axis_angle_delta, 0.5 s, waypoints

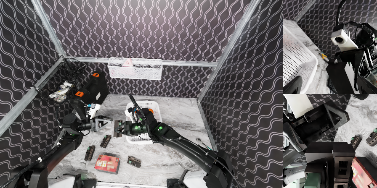R 217 64 285, 7 93 -37, 29 -37 -88, 41. L 271 123 293, 17 -99 2, -65 -10 76, 81. Camera -74 -43 884, 68 -2 -73, -1 -100 1

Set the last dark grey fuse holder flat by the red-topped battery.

right position: -0.1 4.8 -11.0; rotation: -0.90 0.35 -0.26 47.6; gripper: 0.0
left position: 3.2 8.7 0.2; rotation: -0.01 0.00 1.00 13.9; gripper: 8.2
